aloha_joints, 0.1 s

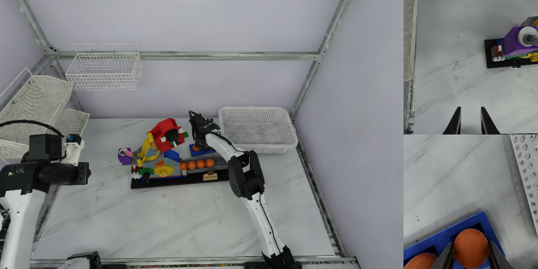R joints 27 145 127 -49 20 34, 545 -95 33, 48 -14 -87, -21 -98 4, 39. L joints 7 63 79 -75 4 5, 249 324 267, 52 -1 -85, 0 -100 1, 21. Camera -120 -41 891, 65 -2 -76, -2 -100 1
[0.117, 1.107, 1.383, -1.301, 0.063, 0.092, 0.23, 0.468, 2.537, 2.223, -0.864, 0.346, 0.598, 0.41]

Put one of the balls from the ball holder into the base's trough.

[0.117, 1.107, 1.383, -1.301, 0.063, 0.092, 0.22, 0.467, 2.533, 2.221, -0.873, 0.342, 0.599, 0.38]
